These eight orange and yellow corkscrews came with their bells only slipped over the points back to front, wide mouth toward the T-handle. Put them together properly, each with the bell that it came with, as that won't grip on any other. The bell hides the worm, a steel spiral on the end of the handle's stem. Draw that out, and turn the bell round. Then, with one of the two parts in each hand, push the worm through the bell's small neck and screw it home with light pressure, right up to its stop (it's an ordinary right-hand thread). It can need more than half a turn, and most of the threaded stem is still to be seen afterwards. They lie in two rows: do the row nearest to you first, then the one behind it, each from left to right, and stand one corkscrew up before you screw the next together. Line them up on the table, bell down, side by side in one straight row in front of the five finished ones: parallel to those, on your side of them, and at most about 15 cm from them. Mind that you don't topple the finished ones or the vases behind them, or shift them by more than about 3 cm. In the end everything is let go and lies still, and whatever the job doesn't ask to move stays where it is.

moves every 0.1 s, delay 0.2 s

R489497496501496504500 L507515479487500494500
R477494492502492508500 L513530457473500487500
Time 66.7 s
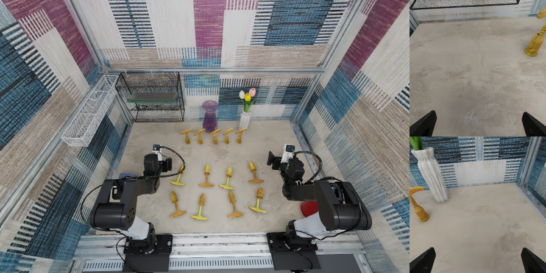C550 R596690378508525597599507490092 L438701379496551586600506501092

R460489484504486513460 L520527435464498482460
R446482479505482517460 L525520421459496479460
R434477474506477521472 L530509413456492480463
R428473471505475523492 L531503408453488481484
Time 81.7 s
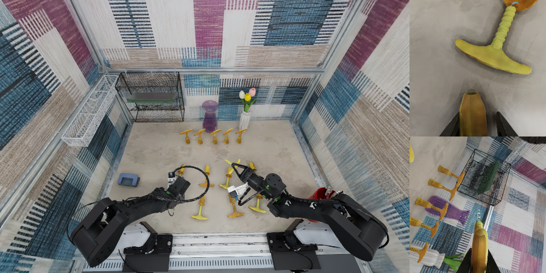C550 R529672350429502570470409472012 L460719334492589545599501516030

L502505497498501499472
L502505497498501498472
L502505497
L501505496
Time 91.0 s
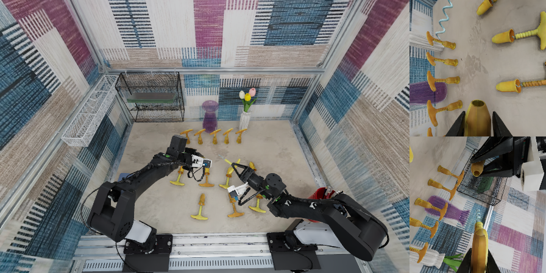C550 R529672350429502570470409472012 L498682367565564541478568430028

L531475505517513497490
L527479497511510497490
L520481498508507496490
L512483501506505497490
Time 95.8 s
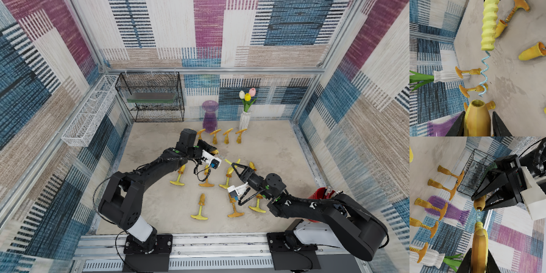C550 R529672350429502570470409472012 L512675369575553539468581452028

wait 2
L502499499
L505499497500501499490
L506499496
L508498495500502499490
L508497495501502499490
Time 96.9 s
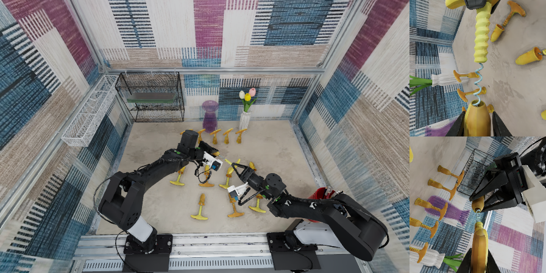C550 R529672350429502570470409472012 L513675367576553537467581452028

L512497491500504499490
L514497489500505499490
L500500500500500500490
hold
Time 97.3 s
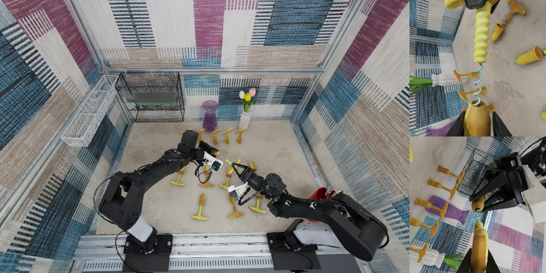C550 R529672350429502571470409472012 L514675367576553538466581452028

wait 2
L498499502500500500490
L495498505500499500490
L492497507500498500490
L491496508500497500490
L492496508
L495495507
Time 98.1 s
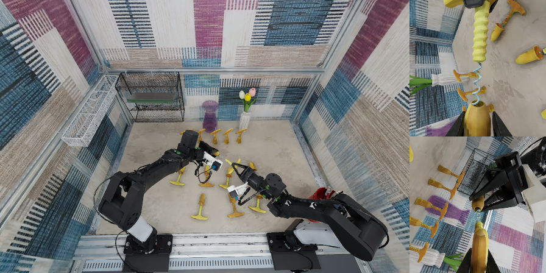C550 R529672350429502571470409472012 L513676368575554538466581452028

L497495505
L498495505
L498495505
L498495505
L498494505
L498495505
L499495504
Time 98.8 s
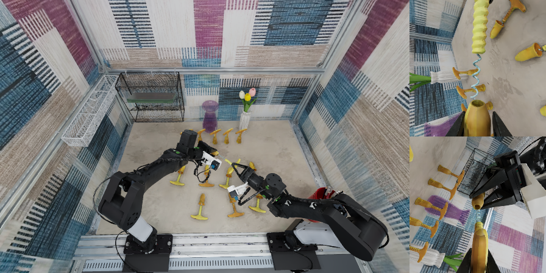C550 R529672350429502571470409472012 L512676368575554538467581451028

L500496503
L500498502
hold
hold
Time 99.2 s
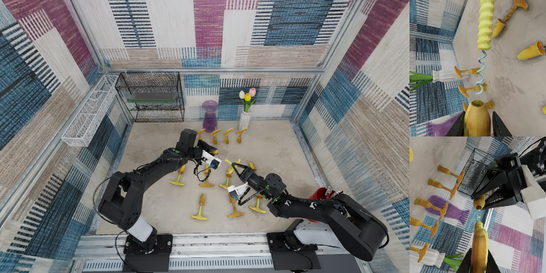C550 R529672350429502571470409472012 L512675369575553539467581452028

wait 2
L500499501
hold
L501499501
hold
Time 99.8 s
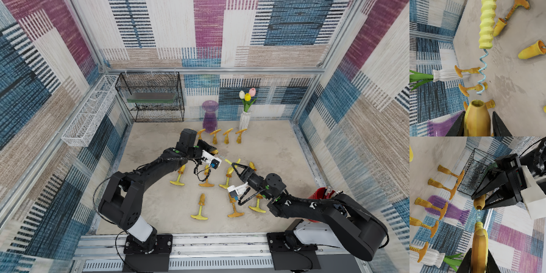C550 R529672350429502571470409472012 L512674370575553540467581452028

hold
L501502500
L501502499
L501502499
L500502499
L501502500
hold
hold
L500502500
L500502500
hold
L500502499
L500502499
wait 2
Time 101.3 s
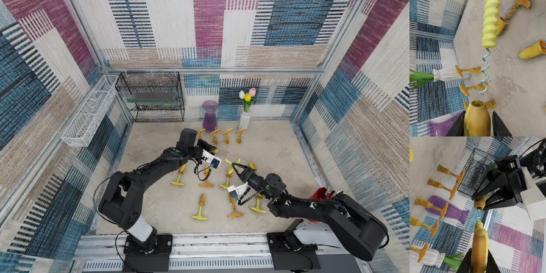C550 R529672350429502571470409472012 L512674370574553540468581451028

hold
L502501498
L504501496500502500490
L505501495
L507501494500502500490
L509501492500503500490
L508501493500503500490
L508501493
L508501493500503500490
L508501493500503500490
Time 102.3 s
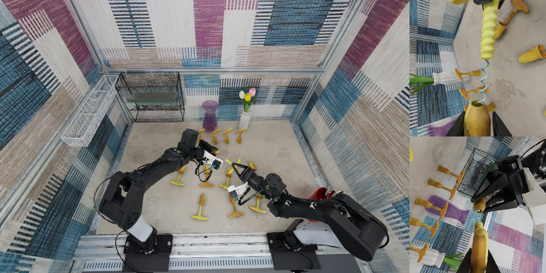C550 R529672350429502571470409472012 L514674368575553538467581452028

L508501493500503500490
L508501492500503500490
L508501492500503500490
L508501492500503500490
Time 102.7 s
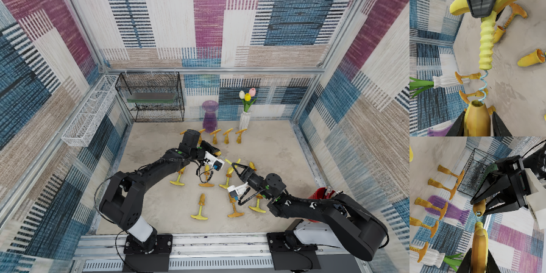C550 R529672350429502571470409472012 L516674366576553537466581453028

L508501492500503500490
L508501492500503500490
L508501492500503500490
L508501492500503500490
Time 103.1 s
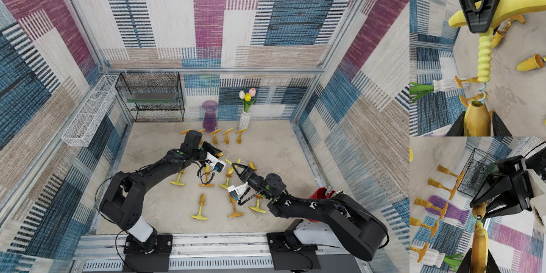C550 R529672350429502571470409472012 L518674365577553535465581454028

L508501492500503500490
L508501492500503500490
L508501491500503500490
L508501492500503500490
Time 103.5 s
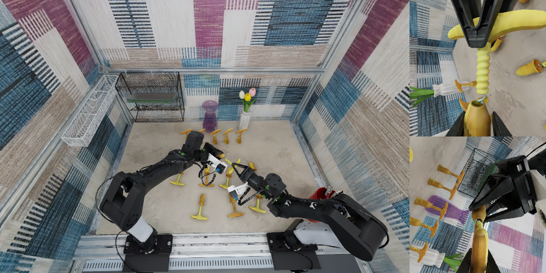C550 R529672350429502571470409472012 L519674363578553533464581454028

L508501491500503500490
L508501491500503500490
L507501491500503500490
L509501489500504500490
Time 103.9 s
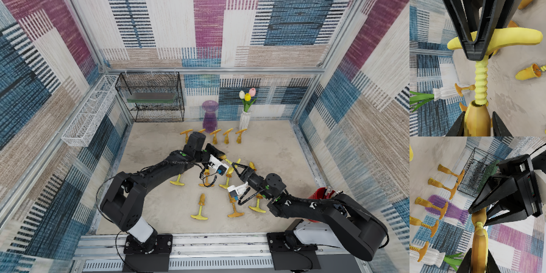C550 R529672350429502571470409472012 L521674361578553532463581455028

L511501487500505499490
L500500500500500500490
hold
hold
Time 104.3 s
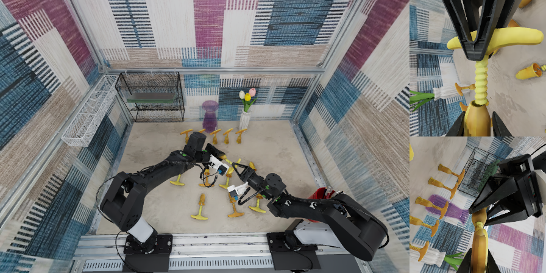C550 R530672350430502571470409473012 L521674362578554533463581455028

hold
R499500499496499504490 L504500496
R499500499492499508490 L507500492500503500490
R499500499482499518490 L509500491500503500490
R499500499473499526490 L511500489500504500490
R499500499467499532490 L511500489500504500490
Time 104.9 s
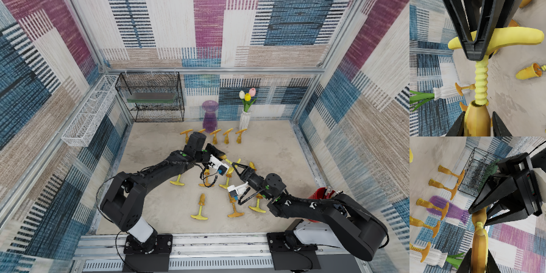C550 R530672350430502571475406478012 L521674362578554533463581455028

R499499499464499536490 L510500490500504500490
R499499499462499537490 L509499490500504499490
R499499499461499538490 L508500491500504499490
R499499499461499539490 L507500492500503499490
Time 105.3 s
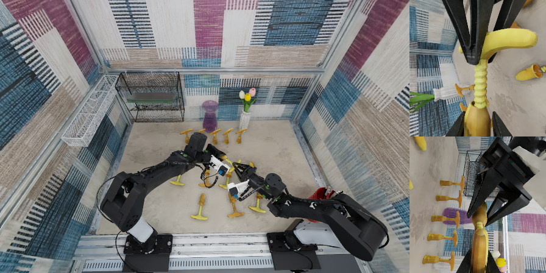C550 R530672350430502571506401509012 L522674361578554533462581456028

R499499499460499539490 L507500493500503500490
R499498499460499540490 L506500493500503499490
R499498499460499540490 L506500493499503499490
R499498499460499540490 L505500493499503499490
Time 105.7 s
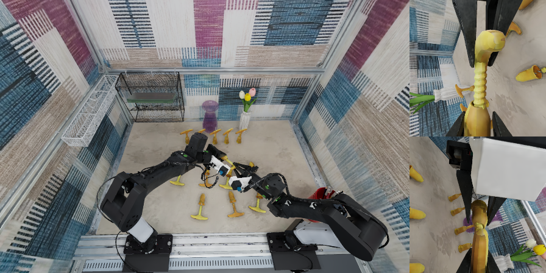C550 R530672351430502571536415538012 L522674361578554533462581456028

R499497499461499540490 L505500493499503499490
R499497499460499540490 L505500493499503499490
R499497499460500540490 L505500494499503499490
R499497499459500541490 L505499494499503499490
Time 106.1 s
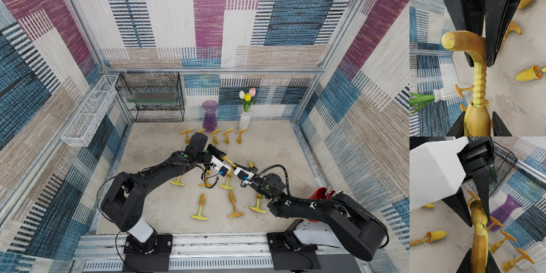C550 R530672351430502571564457564012 L522674361578554533462581456028

R499497500459500541490 L505499494499503499490
R499497500459501541490 L505499494499503499490
R500500500500500500490 L500500500500500500490
R500500500500500500490 L500500500500500500490
